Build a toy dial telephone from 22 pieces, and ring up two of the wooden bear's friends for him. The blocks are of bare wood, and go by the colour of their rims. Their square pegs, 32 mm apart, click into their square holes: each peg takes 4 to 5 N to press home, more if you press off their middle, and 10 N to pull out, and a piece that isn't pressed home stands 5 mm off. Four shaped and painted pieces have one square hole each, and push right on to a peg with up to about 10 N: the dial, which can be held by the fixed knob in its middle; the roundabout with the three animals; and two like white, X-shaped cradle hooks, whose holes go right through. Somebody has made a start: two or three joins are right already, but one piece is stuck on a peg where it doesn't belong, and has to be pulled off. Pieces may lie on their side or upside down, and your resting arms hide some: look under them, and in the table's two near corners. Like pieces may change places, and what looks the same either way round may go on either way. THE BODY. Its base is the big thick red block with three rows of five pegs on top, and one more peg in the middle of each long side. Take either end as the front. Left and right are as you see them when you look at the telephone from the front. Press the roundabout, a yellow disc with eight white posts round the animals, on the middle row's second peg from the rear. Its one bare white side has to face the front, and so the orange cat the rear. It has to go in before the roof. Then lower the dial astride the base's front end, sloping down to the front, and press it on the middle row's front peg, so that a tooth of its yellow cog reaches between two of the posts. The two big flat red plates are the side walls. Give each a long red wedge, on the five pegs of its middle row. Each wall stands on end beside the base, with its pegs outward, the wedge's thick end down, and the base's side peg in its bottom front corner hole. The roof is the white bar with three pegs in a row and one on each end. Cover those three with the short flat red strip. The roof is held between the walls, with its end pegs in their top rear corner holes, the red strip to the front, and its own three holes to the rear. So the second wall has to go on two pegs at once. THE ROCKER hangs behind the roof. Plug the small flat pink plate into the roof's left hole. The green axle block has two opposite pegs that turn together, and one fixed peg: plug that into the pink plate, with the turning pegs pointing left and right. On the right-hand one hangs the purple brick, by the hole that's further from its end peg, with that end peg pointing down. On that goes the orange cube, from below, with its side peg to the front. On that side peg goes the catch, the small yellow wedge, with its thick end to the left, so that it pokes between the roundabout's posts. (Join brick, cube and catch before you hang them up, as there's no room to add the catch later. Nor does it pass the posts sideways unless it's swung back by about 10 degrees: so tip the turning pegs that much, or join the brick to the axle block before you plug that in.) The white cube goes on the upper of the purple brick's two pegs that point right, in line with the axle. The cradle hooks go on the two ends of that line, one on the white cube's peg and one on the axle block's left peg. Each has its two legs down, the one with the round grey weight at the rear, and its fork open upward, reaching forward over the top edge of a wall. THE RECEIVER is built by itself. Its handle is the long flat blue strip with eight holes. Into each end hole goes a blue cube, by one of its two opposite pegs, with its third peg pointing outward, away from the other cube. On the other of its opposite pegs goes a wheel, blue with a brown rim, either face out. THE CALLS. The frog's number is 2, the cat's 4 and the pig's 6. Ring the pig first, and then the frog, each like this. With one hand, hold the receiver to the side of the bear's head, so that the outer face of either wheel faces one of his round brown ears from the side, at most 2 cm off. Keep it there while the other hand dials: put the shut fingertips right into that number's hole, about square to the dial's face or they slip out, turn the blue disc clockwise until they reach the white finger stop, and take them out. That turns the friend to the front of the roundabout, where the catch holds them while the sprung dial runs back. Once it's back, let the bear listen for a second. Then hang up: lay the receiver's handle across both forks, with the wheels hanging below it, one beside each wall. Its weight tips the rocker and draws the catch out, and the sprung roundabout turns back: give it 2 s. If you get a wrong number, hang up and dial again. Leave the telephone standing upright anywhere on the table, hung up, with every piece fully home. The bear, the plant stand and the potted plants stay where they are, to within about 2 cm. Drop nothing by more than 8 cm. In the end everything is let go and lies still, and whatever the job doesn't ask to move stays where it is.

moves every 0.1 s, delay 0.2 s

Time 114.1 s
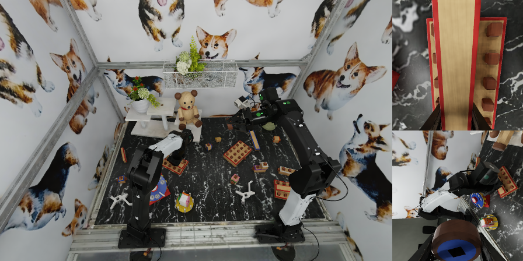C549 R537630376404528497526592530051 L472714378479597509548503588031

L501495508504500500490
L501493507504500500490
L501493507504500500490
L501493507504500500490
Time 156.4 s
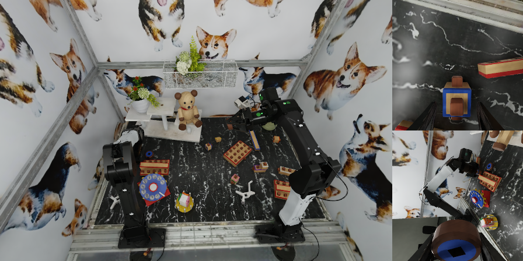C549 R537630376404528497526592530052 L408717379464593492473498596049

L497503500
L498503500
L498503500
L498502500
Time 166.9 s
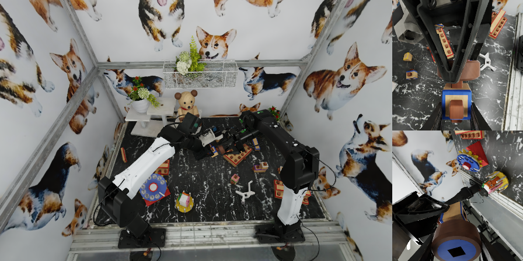C549 R529656362410531468540587472052 L521657355564574518533494406031

L499497499
L500498499
hold
hold
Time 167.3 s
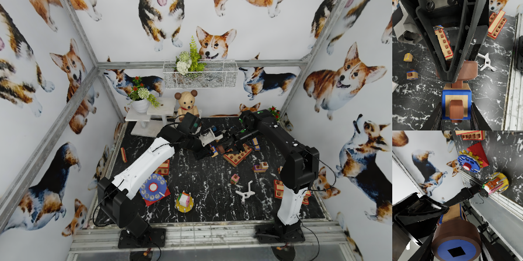C549 R529656362410531469539588472052 L521656355565574518533495406031

hold
R500497500
R500494500501500499490
R500494500
R500494500
R500494500
R500495500
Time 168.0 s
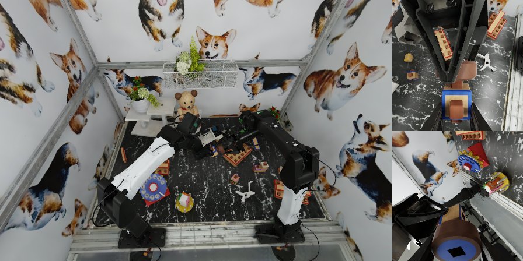C549 R529656362410530469539587472052 L521656355565574518533495406031

R500495500
R500496500
R501498499
R501498500
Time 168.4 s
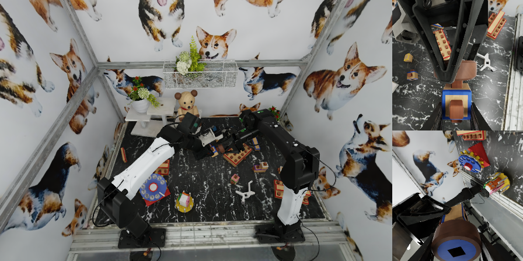C549 R529655362410530469539588472052 L521656355565574518533495406031

R500498500
R500498500
R500498500
R500498500
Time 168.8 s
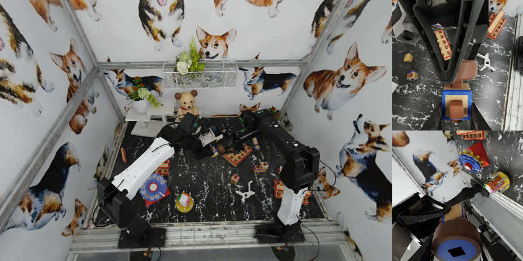C549 R529655362410530469539588472052 L521656355565574518533495406031

R500498500
hold
hold
hold
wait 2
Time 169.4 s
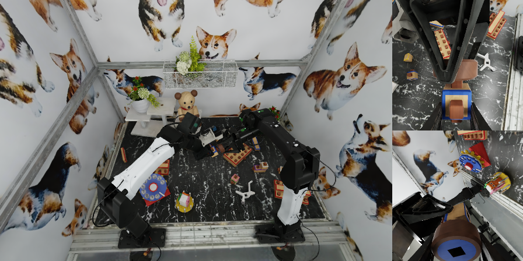C549 R529654362410530469539588472052 L521656355565574518533495406031

hold
hold
hold
R501500500
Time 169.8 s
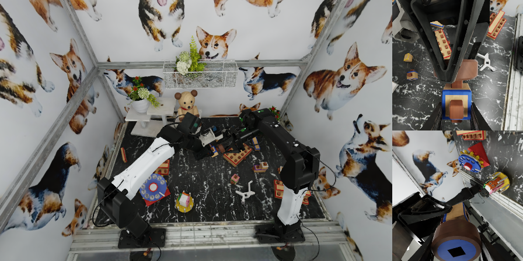C549 R529655362410531469540588473052 L521656355565574518533495406031

R502501500
R502501500
hold
R501500500
hold
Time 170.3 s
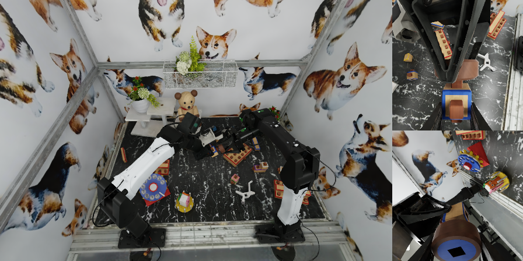C549 R529655362410531469540587472052 L521656355565574518533495406031

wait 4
R499502500
R497502499
R495503499
R493505498
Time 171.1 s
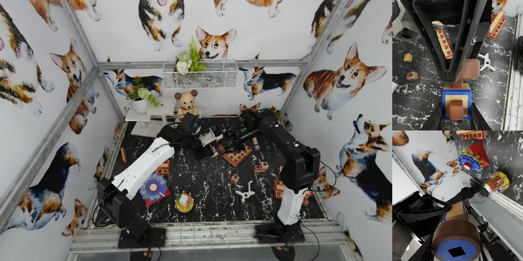C549 R529655362410531469540587473052 L521656355565574518533495406031

R494506498
R495506499
R497505501
R497506500
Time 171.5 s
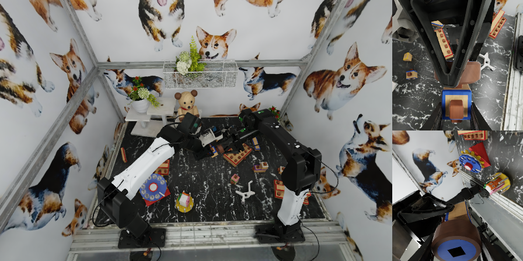C549 R528654361410532469540588475052 L520656355565574518533494406031

R498506499
R498505499
R498505499 L500499502
R498505499
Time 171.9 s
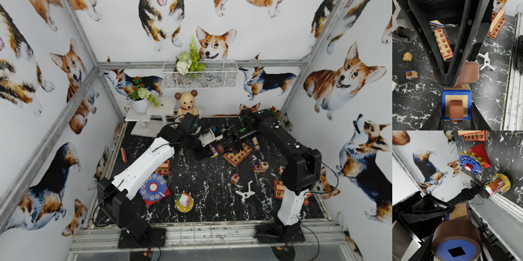C549 R528654361410532470539588475052 L520656355564574518533494406031

R498505499
R498505499
R498505499
R498505499
R498504499 L501499501
R498503499 L502498501
R498501499 L502498501
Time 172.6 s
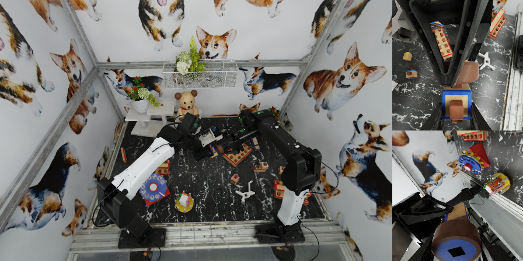C549 R528655361410532470540588473052 L520657354564575518533494406031

L503497501
L503497502
L503497502
L503497502
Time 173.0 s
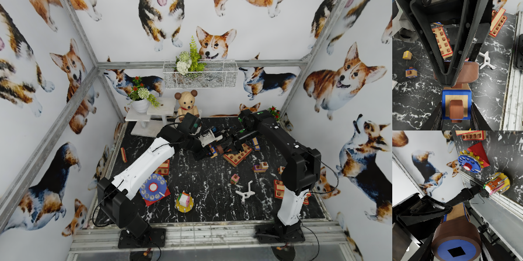C549 R528655361410532469540587472052 L520657354564575518533494406031

L503497502
L503497502
L503497502
L503497502
L503497502
L503497502
R499504498499499501490 L505492504503501496490
R498507496498498501490 L508487506505501495490
R498508497498498500490 L508486507506501495490
R499508497 L508484508506501494490
R500507498498498498490 L507485509506500494490
R502509499498499498490 L506485509507500495490
R502509499498499497490 L507484508507500494490
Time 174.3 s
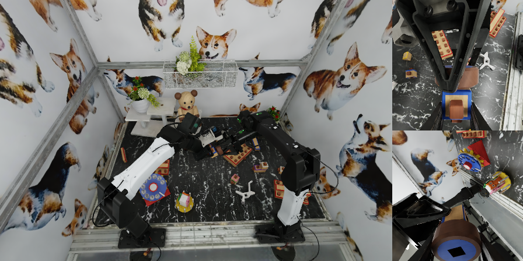C549 R527656360410531468540588473052 L520656354564575518533494406031

R502510499498499497490 L507483509507500494490
R502510499498499497490 L507482509507500494490
R502511499498499496490 L507482509508500494490
R501509499498499498490 L509482508507501494490
R500507498 L511483508507501493490
R499504499498499500490 L510486506506502494490
R498502499499499501490 L510488505505502495490
R499501500 L505493505503501497490
R501501501 L502498503501500499490
L502497503
L502497503
L502497503
L503497503
L503497503
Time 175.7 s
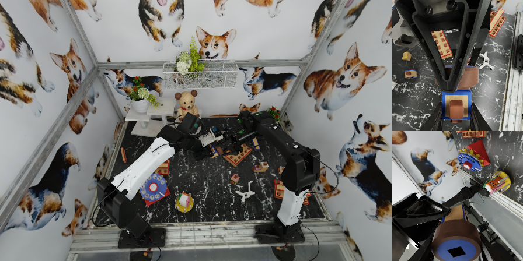C549 R527656360410531468540588473052 L520656354564575517532494406031

R500500502 L503497503
R500500502 L503497504
R500500502 L503497504
R500500502 L503496504
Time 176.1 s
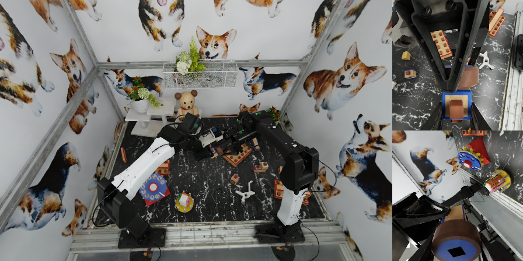C549 R527656360411530467540587472052 L520657354564575517532494406031

R500500502 L503497503
R500500502 L503497503
R500500502 L503497503
R500500502 L503497504
R500500502 L503497504
R500500502 L503497503
R500500502 L503497503
R500500502 L503497503
R500500502 L503497503
L503497503
L503497503
L503497503
L503498503
L503498502
R500502501 L502499502
R500502500 L502499502
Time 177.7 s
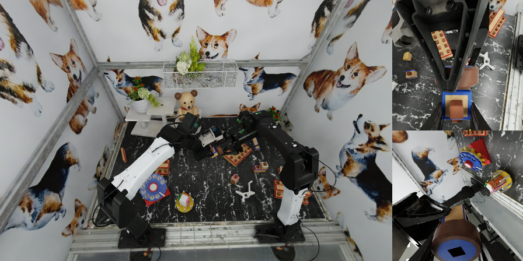C549 R527656360410529467539588473052 L520656354564575518532494406031

R498500499500501500490 L499501502500499500490
R496499497 L497505502499498502490
R495500495 L503498504502500499490
R494501491498500499490 L508492504504501496490
R494502488498499498490 L515483506506503492490
R493502486498497498490 L521474508509505488490
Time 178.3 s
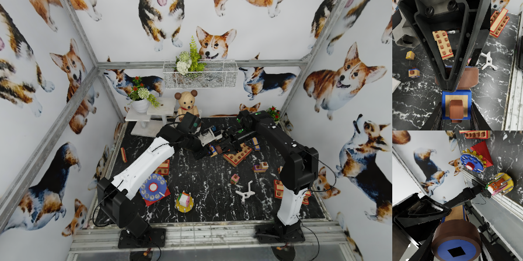C549 R526656362410528468537589473051 L520656355563575519534496406031

R494503484497497497490 L525468508511506486490
R493504483497496497490 L529461509513507483490
R491505482497496497490 L533454510516508480490
R490506480497495497490 L538447511518509477490
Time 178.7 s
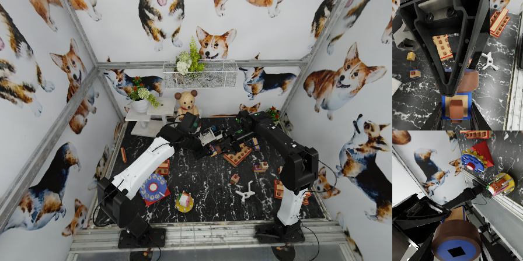C549 R525656362409528468537589472052 L520656356563575520534497406031

R490506480497495497490 L538447511518509478490
R490506480496495497490 L537447511518509478490
R490506480496495497490 L537447511518509478490
R490505480497495497490 L537447511518509478490
R493504484497496497490 L528462509513506483490
R496501487498498497490 L519476506508504489490
R499500489499499498490 L511488503504502494490
R502498492499500498490 L502499500499500499490
R505496494500501498490 L492510494495498504490
R508494497501502499490 L482522489490496510490
R507494497 L482521489490496510490
R507494496 L483521488490497510490
R506494495 L484521487490497510490
R506494495 L484521488491497510490
R503497494500501498490 L494510491495500504490
R501500493500500497490 L504499494498502499490
R501500493 L504499494
R503500493 L503499495
R503500493 L502500495
R503500493 L502499495
R503500493 L502499495
R503500493 L502500495
R502500494 L502500495
R502500495 L501500496
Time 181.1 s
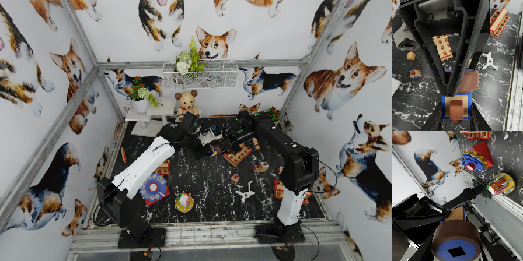C549 R525656362409528469537589472052 L520656356563575520533497406031

R501500496 L501500497
R501500496 L501500497
R501500496 L501500497
R501500496 L501500497
R501500496 L501500497
R501500496 L501500497
R501500496 L501500497
R501500496 L501500497
R501500496 L501500497
R501500496 L500500498
R501500497
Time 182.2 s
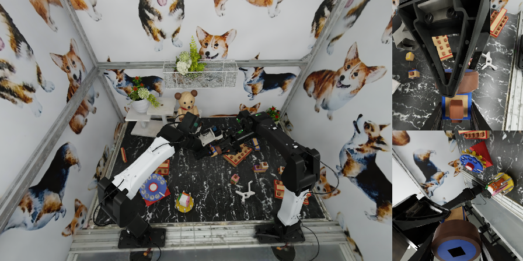C549 R526656361410529469538588472052 L520656355563575519533496406031

R500501498
hold
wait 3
R500501499501499500518
R500501499501499500518
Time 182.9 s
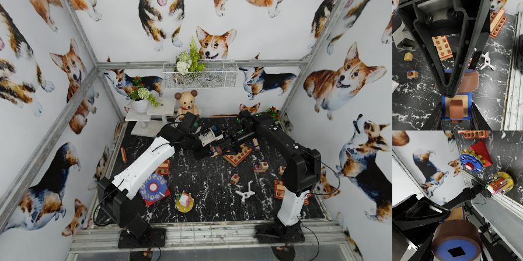C549 R526656361410530469538588471052 L520656355564575518532495406031

R500501499501499500516
L497505500
R503499502 L495508499499499503490
R503499502 L495508499499499503490
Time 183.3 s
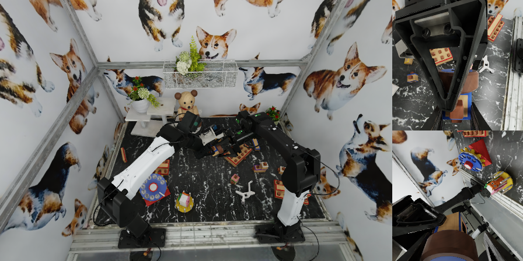C549 R525656360410530468539588473068 L521654355566573518532495405031

R502499502 L495508499499499503490
R501499502 L496508498499499503490
R505497500 L496508498499499503490
R509494498 L496508499499499503490
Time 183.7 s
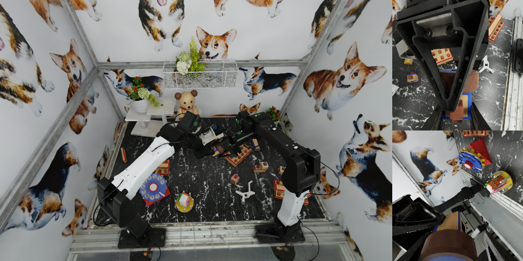C549 R525656359410530468539588473068 L522654355566573518532495405031

R517489496501501501500 L495508499499499503490
R525485495503501501500 L495508499499499503490
R527495507510502498494 L494508500499499503490
R526507518516502494494 L494508501499498503490
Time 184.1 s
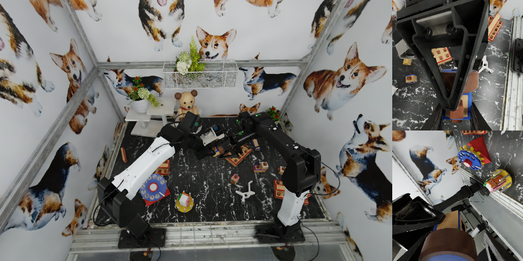C549 R527656358411530467539588473068 L522654354567573517531494405031

R519511518514501494500 L493508501500498503490
R520521526515502491489 L492507502500498503490
R521529534517503488489 L492505502500498503490
R522533537516504487493 L492502502501498503490
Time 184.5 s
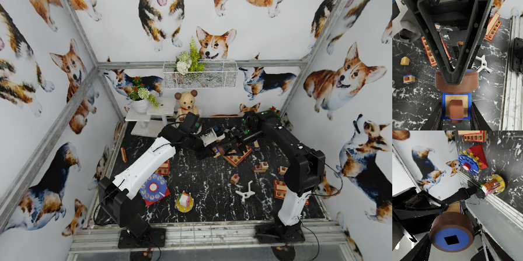C549 R532655360410533471539591483061 L523655354566573516530493405031

R526542545517506483500 L492499502502498502490
R528547550518506482500 L492496501502498501490
R521542546516504485500 L493496501
R518537544516503488500 L493496501
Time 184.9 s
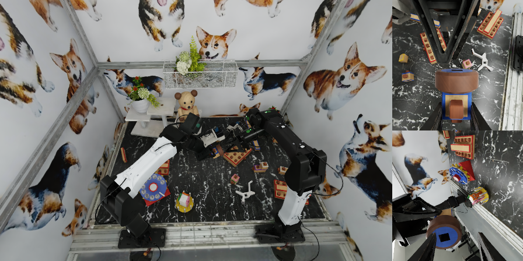C549 R537660367413545479547588496052 L522657354565575515531493405031

R518533545517504488500 L493496501
R519530545517504489500 L493496501
R521531546516505489500 L493496501
R522533548516505489500 L494496501
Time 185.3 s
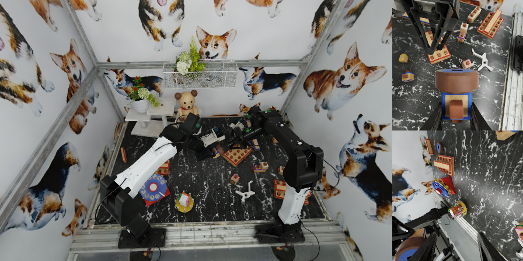C549 R541669376419557487557582505052 L522657354565575515531493405031

R523533547515505489500 L495499500
R524533547515505489500 L497502500
R525533547515506489500 L498504500
R526533546515506489500 L498504500
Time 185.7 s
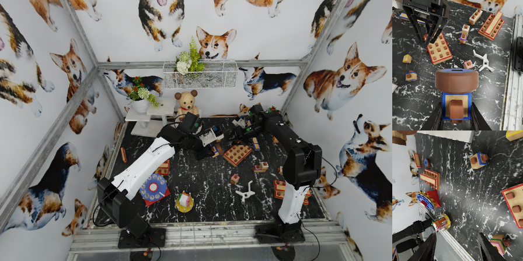C549 R548676388426567501567573516052 L521655354565574518532495405031

R528532547515507488500 L498504500
R529531548515507488500 L498504500
R530530548515507488500 L498504500
R532530547515507488500 L498504500
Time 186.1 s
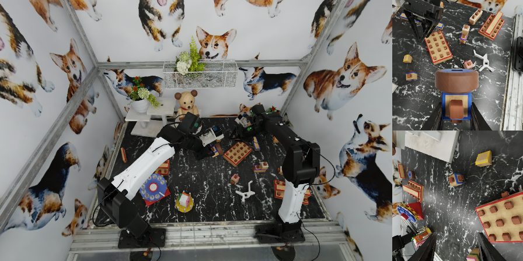C549 R553682397433573512574564522052 L521655354565574518532495405031

R533531547515508488500 L498504500
R533529546515508488500 L498504500
R535528546515508488500 L499503499
R537527546515509487500
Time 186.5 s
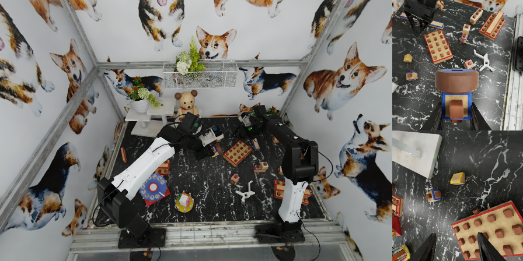C549 R561689407443578526582552525052 L521655354565574518532495405031

R537525544515509488500
R539525543515510487500
R540524542515510487500
R539522541515510488500
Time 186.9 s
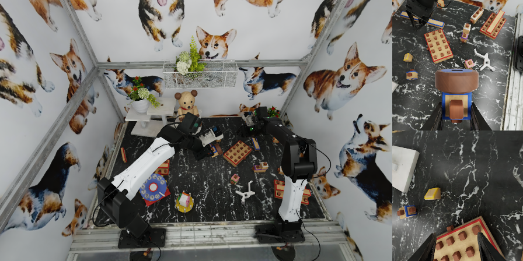C549 R571696417456580540589537525052 L521656354564574518533495406031

R542521540515511487500
R544520540516511487500
R542518537515511488500
R540516534514511489500
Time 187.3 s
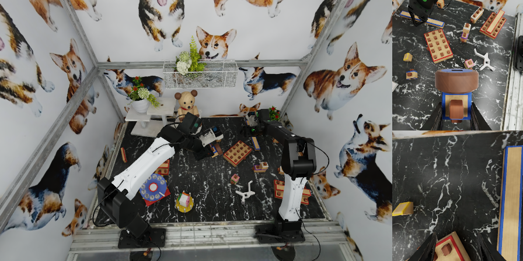C549 R580701425469579552595523521052 L521656354564574518533495406031

R537513530513510490500
R533510527512509491500
R527508522510508493500
R523509521508507495500
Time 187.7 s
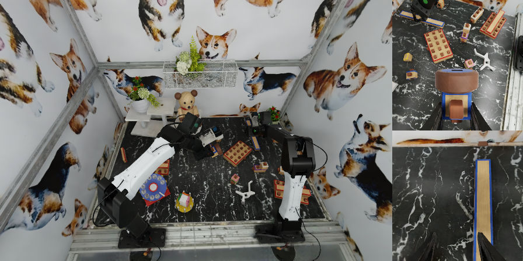C549 R589705431482576562598511516052 L521656354564574518533495406031

R520511519507506496500
R519512519506505496500
R518511518505505497500
R516508517505505498500
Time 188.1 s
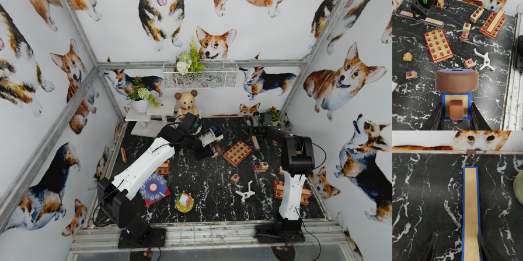C549 R593707434488574566599505512052 L521656354564574518533495406031

R514506518505504498500
R512504519506504499500
R511503521506503499500
R510500520506503500500
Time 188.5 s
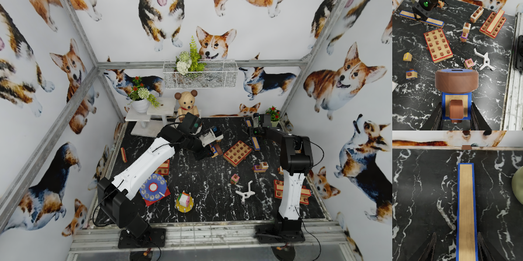C549 R595710435490574566599503511052 L521656354564575518532495406031

R510497519506503500500
R510496517506503500500
R510496516506503500500
R510497516506503500500
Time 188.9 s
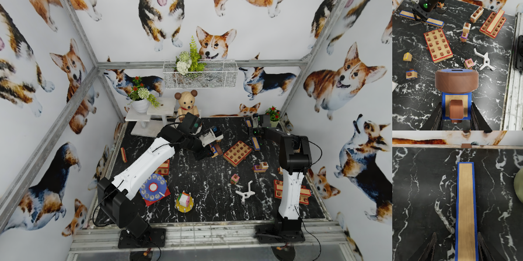C549 R595712436490574566599503511052 L521656354564575518532495406031

R510497516506503500500
R510497516506503500500
R510497515505503500500
R510498515505503500500
R510498515505503500500
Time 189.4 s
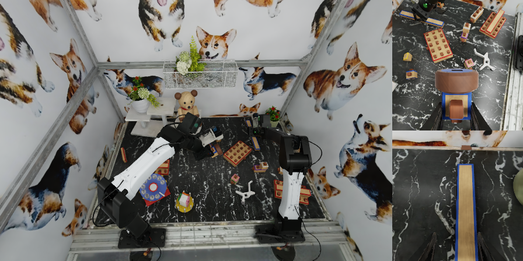C549 R595711436490574567599503511052 L521656354564575518532495406031

R510498515505503500500
R510498515505503500500
R510498515505503500500
R509498512504503500500
R506498507503503500500
R502497504
R500497503
